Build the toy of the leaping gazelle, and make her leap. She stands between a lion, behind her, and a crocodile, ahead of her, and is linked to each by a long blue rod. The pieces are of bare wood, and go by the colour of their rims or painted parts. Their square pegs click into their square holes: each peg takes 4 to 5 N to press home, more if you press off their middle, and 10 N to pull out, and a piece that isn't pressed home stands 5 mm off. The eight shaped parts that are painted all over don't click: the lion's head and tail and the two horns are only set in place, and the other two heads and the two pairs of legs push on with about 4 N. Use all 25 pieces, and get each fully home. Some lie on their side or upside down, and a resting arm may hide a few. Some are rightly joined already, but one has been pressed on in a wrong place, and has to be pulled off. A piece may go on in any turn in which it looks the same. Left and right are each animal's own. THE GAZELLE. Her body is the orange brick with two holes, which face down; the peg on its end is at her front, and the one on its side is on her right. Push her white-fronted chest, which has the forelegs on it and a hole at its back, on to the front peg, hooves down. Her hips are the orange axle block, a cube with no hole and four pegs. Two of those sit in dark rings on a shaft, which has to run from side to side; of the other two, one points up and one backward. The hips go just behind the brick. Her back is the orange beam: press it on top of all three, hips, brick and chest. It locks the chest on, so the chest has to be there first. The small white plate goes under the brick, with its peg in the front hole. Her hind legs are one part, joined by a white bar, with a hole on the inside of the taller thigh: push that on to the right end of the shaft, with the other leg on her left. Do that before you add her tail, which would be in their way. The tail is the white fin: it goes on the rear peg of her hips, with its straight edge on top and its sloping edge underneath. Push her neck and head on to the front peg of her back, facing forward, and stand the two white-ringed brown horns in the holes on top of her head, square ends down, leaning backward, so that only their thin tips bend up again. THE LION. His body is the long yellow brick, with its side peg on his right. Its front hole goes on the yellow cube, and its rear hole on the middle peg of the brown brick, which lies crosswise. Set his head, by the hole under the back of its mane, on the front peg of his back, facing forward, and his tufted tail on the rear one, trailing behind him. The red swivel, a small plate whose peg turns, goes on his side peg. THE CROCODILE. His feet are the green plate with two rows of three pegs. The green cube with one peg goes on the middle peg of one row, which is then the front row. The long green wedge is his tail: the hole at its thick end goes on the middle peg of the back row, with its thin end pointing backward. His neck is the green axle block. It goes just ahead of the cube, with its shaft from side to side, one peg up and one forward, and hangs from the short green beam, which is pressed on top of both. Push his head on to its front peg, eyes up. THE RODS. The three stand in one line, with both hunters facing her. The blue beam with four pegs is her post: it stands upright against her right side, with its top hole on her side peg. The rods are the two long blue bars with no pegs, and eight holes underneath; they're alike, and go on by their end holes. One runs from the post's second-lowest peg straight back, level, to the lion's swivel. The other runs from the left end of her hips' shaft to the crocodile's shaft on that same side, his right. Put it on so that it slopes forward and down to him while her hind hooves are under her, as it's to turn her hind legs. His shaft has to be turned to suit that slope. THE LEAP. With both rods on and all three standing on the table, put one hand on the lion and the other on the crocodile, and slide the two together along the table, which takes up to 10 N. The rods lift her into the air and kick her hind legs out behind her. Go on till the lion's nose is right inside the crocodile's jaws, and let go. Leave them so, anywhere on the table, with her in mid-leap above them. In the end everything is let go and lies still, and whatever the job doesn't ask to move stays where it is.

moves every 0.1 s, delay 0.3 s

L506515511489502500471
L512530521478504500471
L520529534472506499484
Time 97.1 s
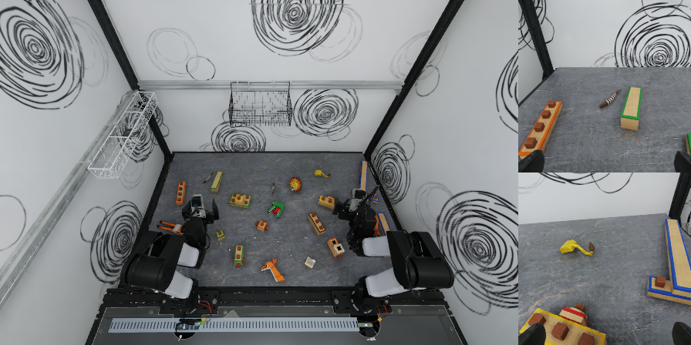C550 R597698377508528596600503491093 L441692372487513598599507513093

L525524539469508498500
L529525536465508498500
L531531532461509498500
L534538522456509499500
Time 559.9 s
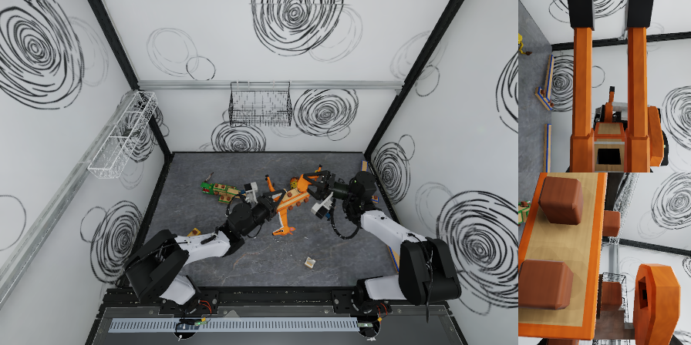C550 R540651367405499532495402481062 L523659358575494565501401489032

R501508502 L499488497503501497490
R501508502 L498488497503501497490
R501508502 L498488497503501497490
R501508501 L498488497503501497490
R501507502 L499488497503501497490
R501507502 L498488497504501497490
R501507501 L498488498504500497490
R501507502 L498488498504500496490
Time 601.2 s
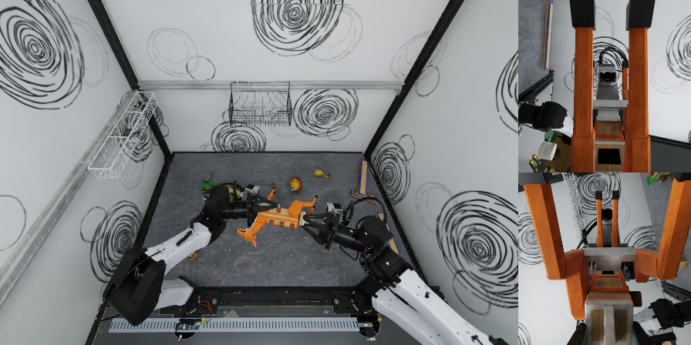C550 R535652329411507544498598479030 L516655340600504504503402522032

R493500492500494500490 L507496491502505499490
R493500492500494500490 L507496491502505499490
R494500492500494500490 L506496491502505499490
R494500492500494500490 L506496491502505499490
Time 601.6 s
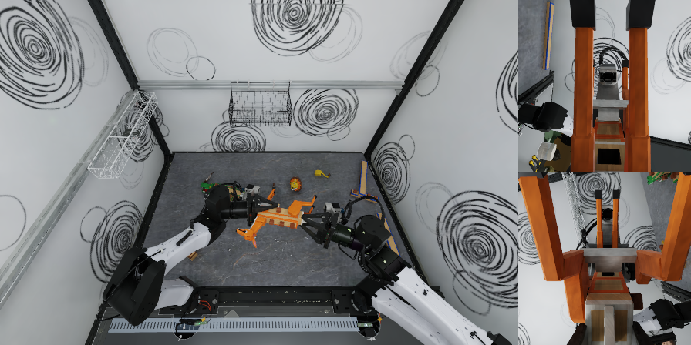C550 R534652329411508544498598478030 L516655340600504505503403522032

R494500492500494500490 L506496491502505499490
R495500495500495500490 L505496494502503499490
R497499497500497500490 L503497496502502499490
R498499498500498500490 L502497498501501499490
R499499500501499499490 L501497500501500499490
R500498502501501499490 L499497502501499500490
R500498502 L499497502
R500498501 L500497501
L500497501
R500498501 L500497502
L500497501
L500497501
L500497501
L500497501
L500497501
L500497501
R500498500 L500497501
R500497500 L500497501
R500498500 L500497501
L500497500
L500498500
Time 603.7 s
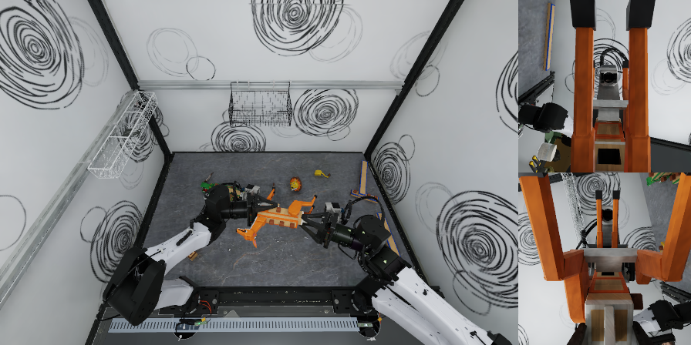C550 R534653329411508544498598479030 L516655341600504505503402522032

L499498501
L499498500501500499534
L500498500501500499534
L500498501501499499523
R501496499 L499498502
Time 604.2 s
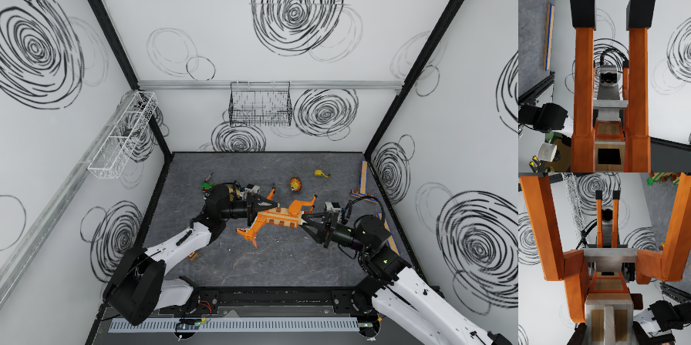C550 R534652329411508544498598479030 L516655341600504505503402522037

R501495499 L499498503
R500496499 L499498503
R501497500 L485499498500501500500
R501497501 L471501493499504500500
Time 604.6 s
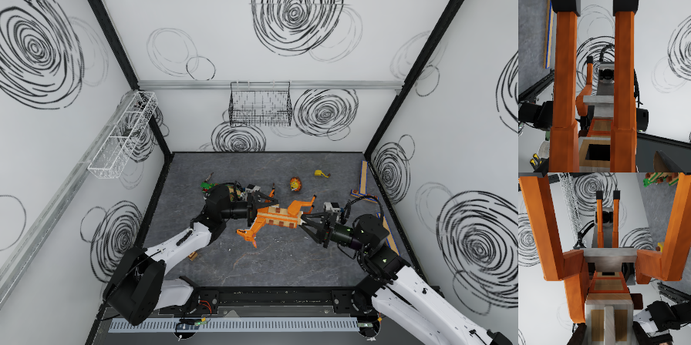C550 R534653330411509544500598478030 L516655340600504504503402522064

R501497501 L455500492499503500500
R501497501 L446501491
R502496501500501502490 L449495497500497501500
R503496503500502502490 L455487503500492501500
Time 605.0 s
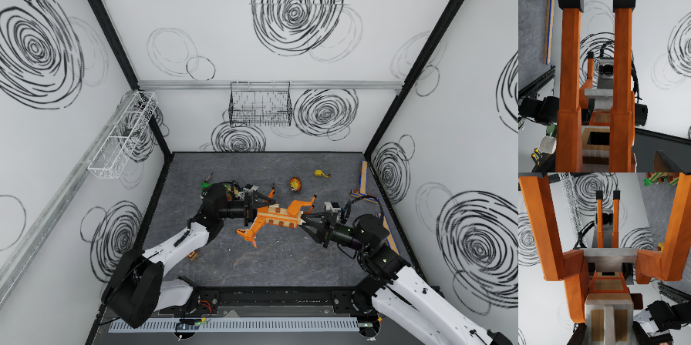C550 R534653330411509544500598479030 L509653340600503502503402521064

R502495514500508501490 L463469509504488501500
R500495526500514500490 L468450514509484501500
R498494537500520499490 L472437511513482501500
R497494544500523499490 L473436509513480501500
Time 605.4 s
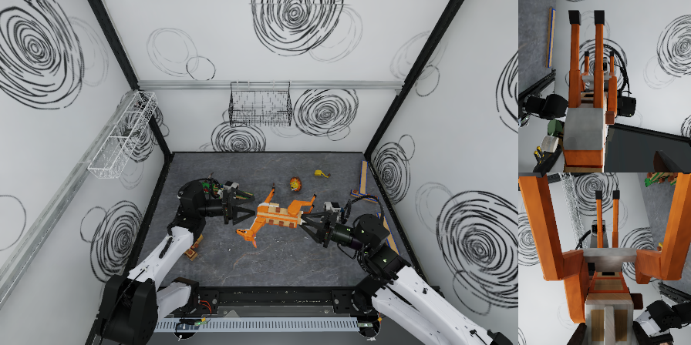C550 R534653330411509545499598479030 L494648342600503509501402520064

R498492547501525499490 L477450514508476500500
R500490549502527500490 L481463521504472499500
R500488547504528500490 L492497534495469498500
R500487546505529500490 L501522545489467497500
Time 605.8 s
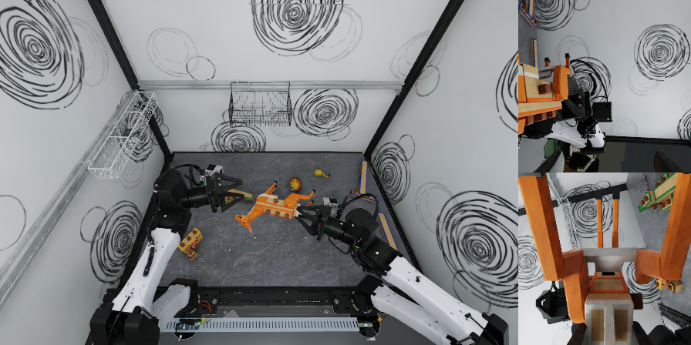C550 R531656341421518559503597474030 L487625342597499524499400501064

R500491544505529500490 L512545545486469498500
R501493542505529500490 L515559545485469499500
R501496538505529499490 L515562542488469501500
R500497534505528499490 L514556540492468502500
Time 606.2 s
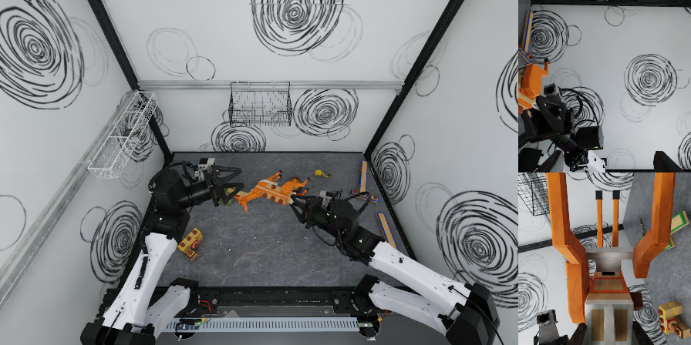C550 R529657352435522573504597475030 L490623347591499542498400502064

R498498527504524500490 L507546536494463503500
R498499521504520500490 L501538534494458502500
R501497513503514502490 L495528526497456501500
R502496507502508503490 L490525520498455501500
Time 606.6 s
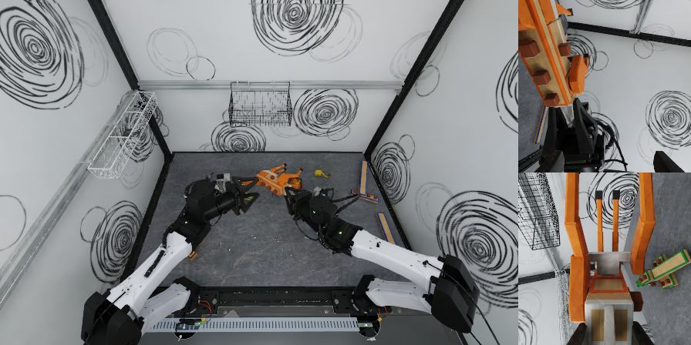C550 R525660363455524586506597476030 L501644354581512558502402518064

R504493504502505504490 L492521514499463501500
R504493504502504504490 L495517511501470500500
R503493503502503504490 L494513516501479499500
R503494503501503504490 L493508519501485499500
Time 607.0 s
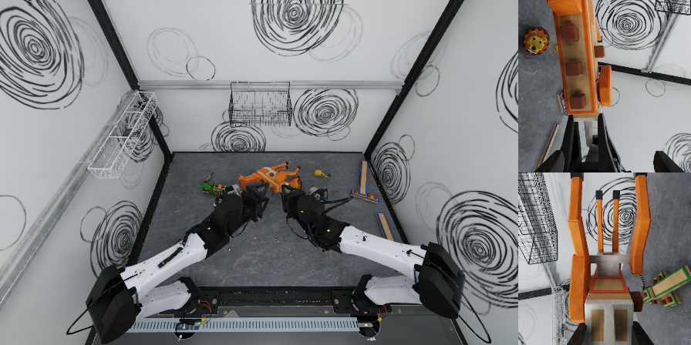C550 R523662366464525590507597476030 L510655356558521579503403523064

R503495503501503504490 L491502517502489498500
R503495503501503503490 L491496513502491497500
R503495503501503503490 L490491511503492496500
R504495503501503503490 L490491510503493496500
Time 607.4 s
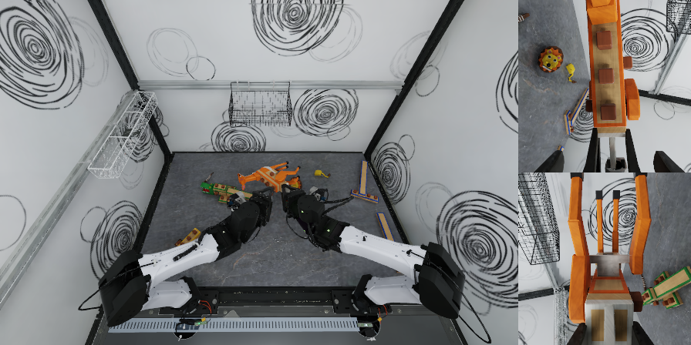C550 R523661366464524590506597477030 L512661358548524584505403525064

R504496503501503503490 L490493509502493496500
R504496503501503503490 L490494509502493496500
R504496503501503503490 L490495509502493497500
R504496503501503503490 L490495509502494497500
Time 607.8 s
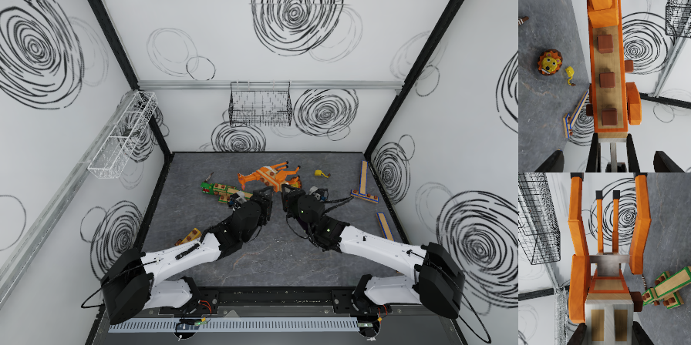C550 R523661366464524590506597477030 L512660358547523585504403524064

R504496503501503503490 L490495508502494497500
R504496503501503503490 L491495508502494497500
R503497502501503503490 L491496508502494497500
R503498502500503502490 L491496508502494497500
R502499501 L491496508502494497500
L490497508501494497500
L490497508501494498500
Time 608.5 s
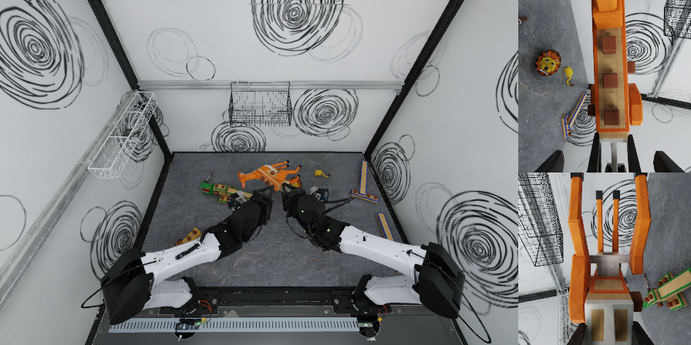C550 R524660367466522591504597478030 L512660359547522585503403524064

L490497508501494498500
L490497508501494498500
L490497508501494498500
L490497508501494498500
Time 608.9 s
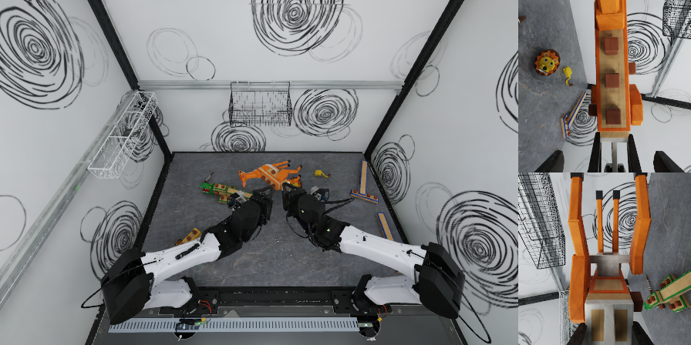C550 R524659367467522592503597478030 L512660359547522585503403523064

R500502500 L492497507501494498500
R500502500 L495497505501496498500
R500502500 L498498503501498498500
R500503500 L499498502
R500503500 L499499502
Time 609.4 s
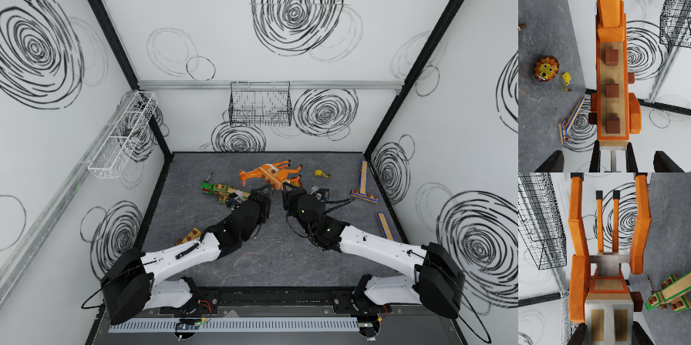C550 R524659367467522592502597478030 L510659360544521587501403523064

R500503499
R500502500
R500502500
R500503500
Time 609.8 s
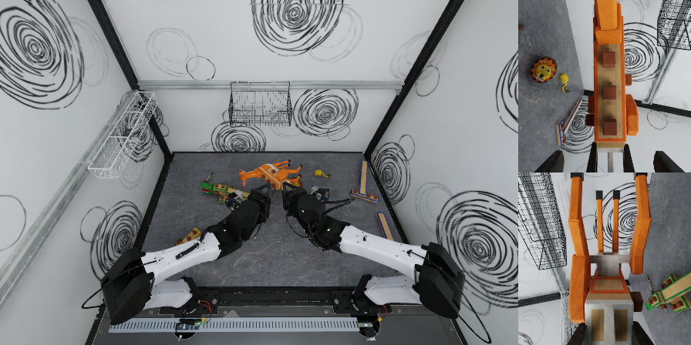C550 R524659367467522592502597478030 L510659360544520588500403523064

R500502500
R500502500
R500502500
R500502500
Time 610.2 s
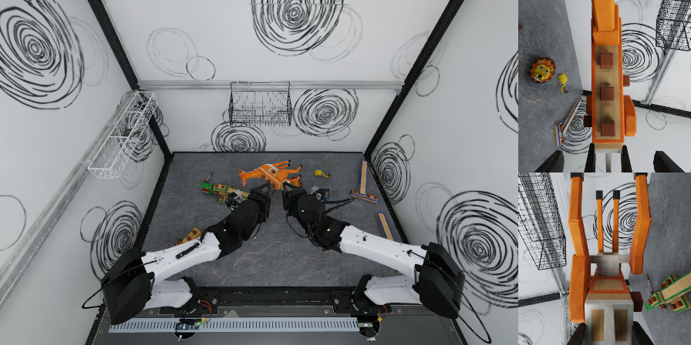C550 R524659367467522592502597478030 L509659361544520588499403522064

R500502500 L500502499
R500502500 L499502499
L501503504
L504504509499500499500
L507506516
L510503519500500498500
L510496514501502497500
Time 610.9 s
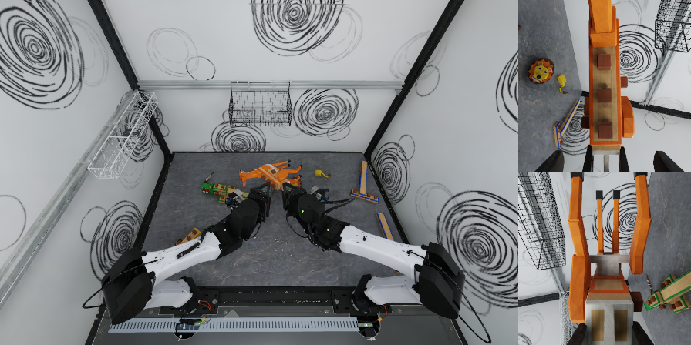C550 R524660367467522592503597477030 L509659362543520588499403522064

L510492511502503496500
L510491510502503497500
L511493511502503498500
L511495509501503498500
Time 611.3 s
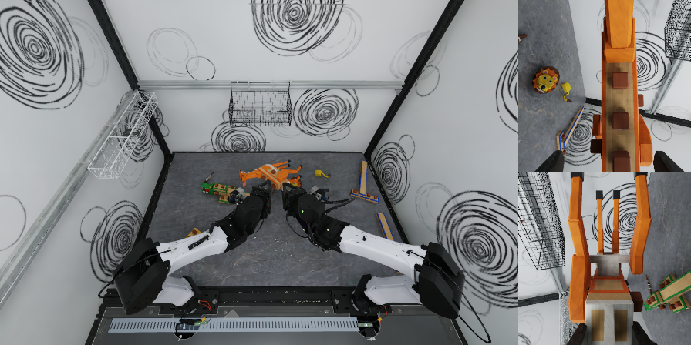C550 R524660367467522592503597477030 L511663368540522589499403524064

L509496507501503499500
L509496507501503499500
L509496507501503499500
L509496508501503499500
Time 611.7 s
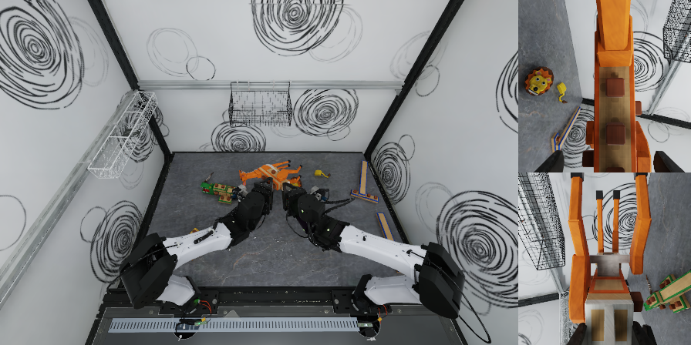C550 R524660367467522592503597477030 L512663371540521589498403524064

L508496504501503499500
L507494502501503499500
L506494500501503499500
L506494500501503499500
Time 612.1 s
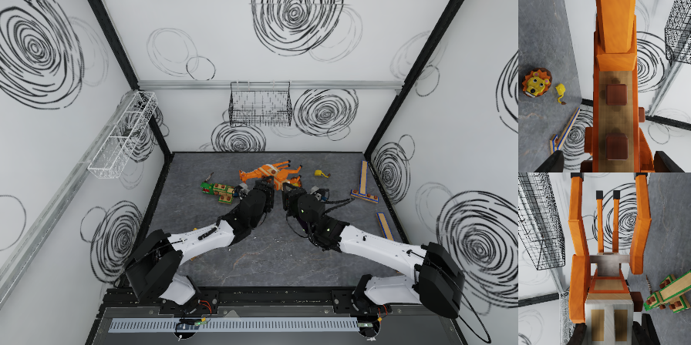C550 R524660367467522592503597477030 L513663373541521589498403524064

L505495499
L505495500
L505496500
L505496499
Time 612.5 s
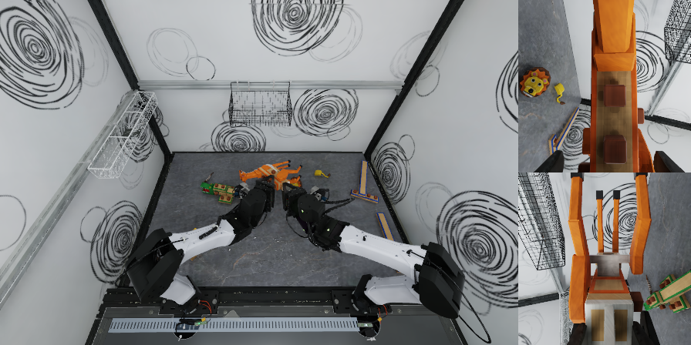C550 R524660367467522592503597477030 L514663373541520589497403524064

L505496499
L505496499
L505496499
L505496499
L505496499
L505496499
L504496500
L503497500
L502499500
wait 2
L501500500500500501460
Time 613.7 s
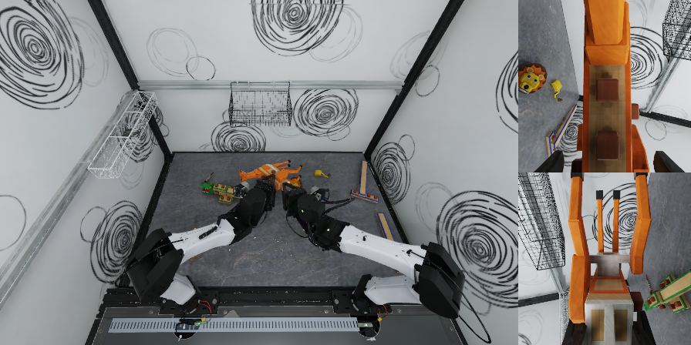C550 R524660367467522592503597477030 L515662373543519588497403523064

L501500500500500501460
L500501500500500501472
L500501500500500501487
L500501500500500501487
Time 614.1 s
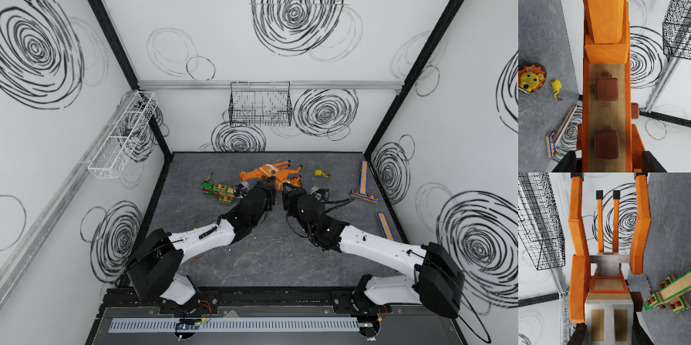C550 R524660367467522592503597477030 L515662373543519588497403523039

L500501500500500501488
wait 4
R500501499500499500534
R500501499500499500534
R500501499500499500523
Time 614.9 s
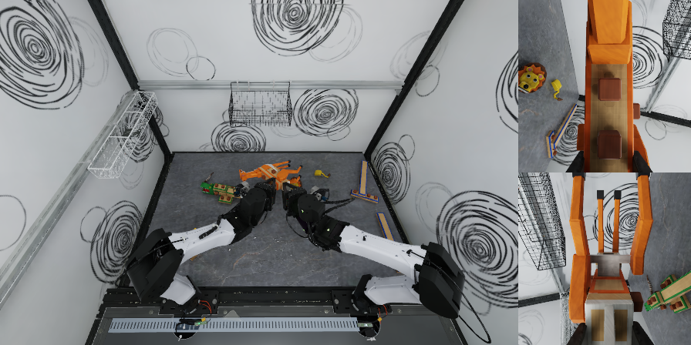C550 R524660367467522592502597477030 L515662373543519588497403523032

R500503499 L500495499
R501504499 L500492499
R501505499 L500492499
R509506487498501496500 L500492499
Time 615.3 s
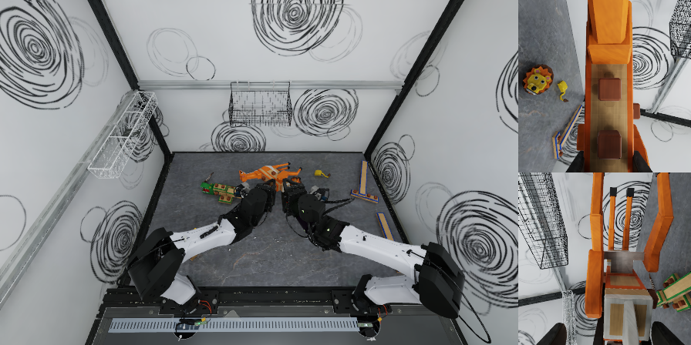C550 R524659367466521592501598478063 L515664373543522588499403525032

R517507476497503494500 L500492499
R525508468497503487500 L500492499
R530510467497503481500 L500493499
R532518488496503468500 L500493500
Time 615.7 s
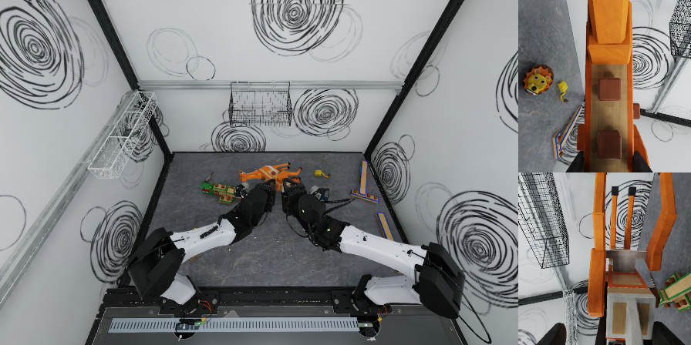C550 R524658365466520592501598479063 L515664373543522588499403525032

R533526507495503457500 L500493500
R535530527493502452500 L500493500
R538528539493501452500 L500493500
R543533543490499454500 L500493500
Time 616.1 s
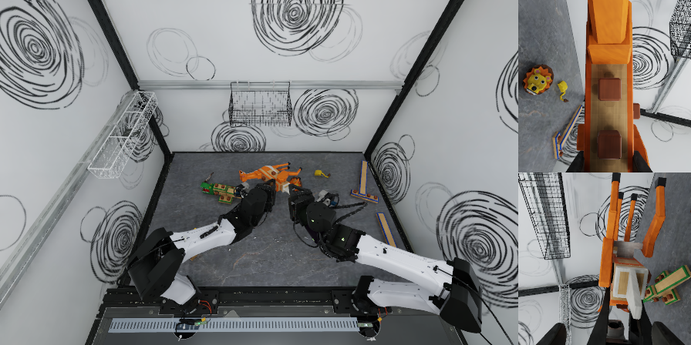C550 R529655358468524592514597479063 L515664373543522588499403525032

R545537541487497456500 L500493500
R548539538484495459500 L500493500
R550538534482494462500 L500493499
R553538529480492466500 L500493500
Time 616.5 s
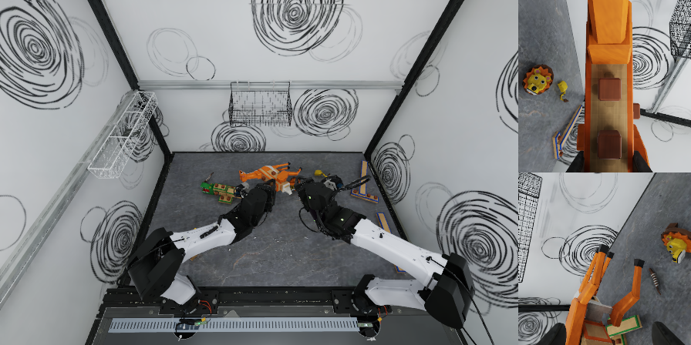C550 R544661374490541590554579470063 L515664373543522588499403525032

R555538525479491469500 L500494500
R557538520478491473500 L499495500
R557538516477490476500 L500495499
R558537511476489479500 L500495499
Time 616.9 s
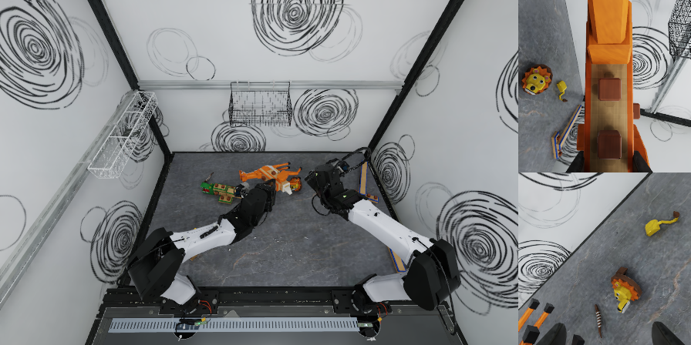C550 R560668385503555584573556461063 L515664374543522588499403524032

R559536508476489481500 L500495499
R560536503476489484500 L499495500
R559536499476488487500 L499495500
R559537497476488490500 L499495500
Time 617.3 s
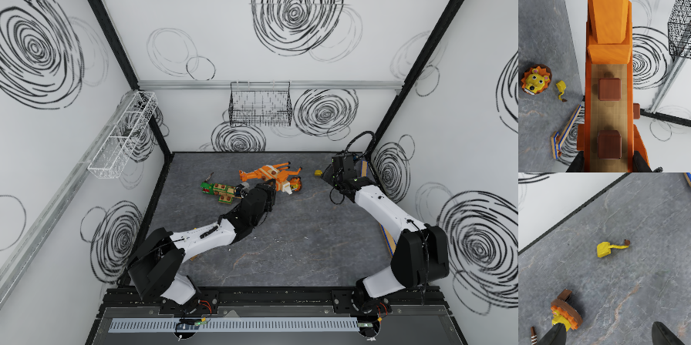C550 R584678394514569571585527456063 L515663374543521588499403524032

R559537497477488493500 L499495500
R556539499479489495500 L500495499
R554540499480489497500 L500495499
R546540501484492499500 L500496499
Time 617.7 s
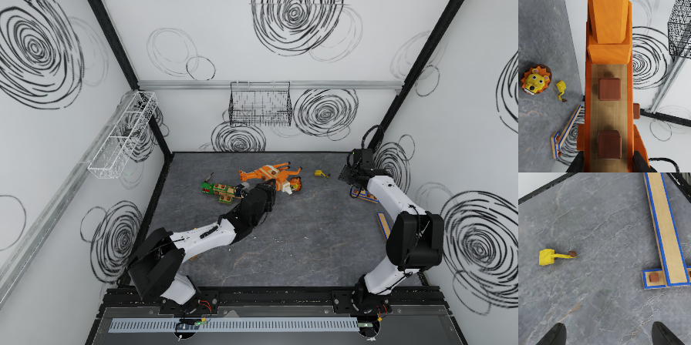C550 R607686396519580557590509457063 L515663374543521588499403524032

R539538502487494500500 L499497500
R523534500490497501500 L499497500
R511530498492498502500 L499497500
R502521496494499502500 L499497500
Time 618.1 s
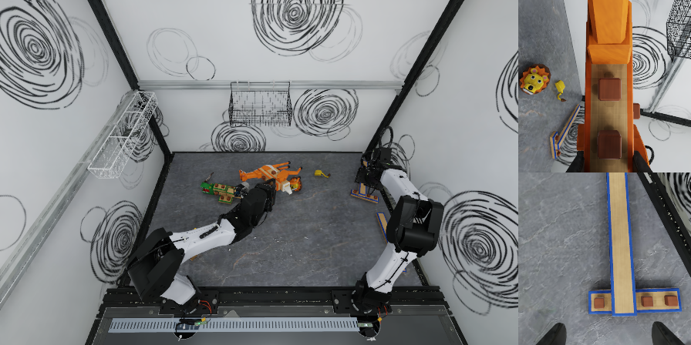C550 R626696399520586547592501461063 L515663373543521588498403524032

R499513497496500502500 L500497500
R498509497497500502500 L500498500
R499508496497500502500 L500497500
R498508496496500502500 L500497500
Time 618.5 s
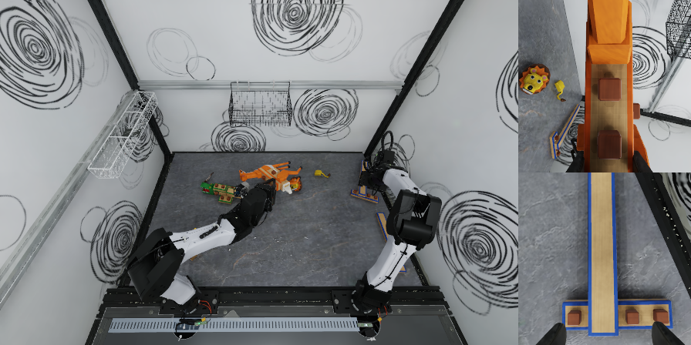C550 R629701399519588544593499462063 L515663373543521588498403524032

R498509495496500502500 L500498500
R498509495496501503500 L500498500
R498510494496501503500 L500497500
R498510494496501503500 L500497500
